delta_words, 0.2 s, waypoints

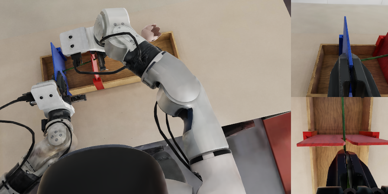R -116 590 285, -29 96 6, -24 -13 96, 2. L -217 595 234, -21 23 95, 98 -1 22, 3. Camera 682, 0 96 29, 100 0 0

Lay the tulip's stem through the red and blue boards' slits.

R right 0 tipleft 1 open 15 L right 0 close 3
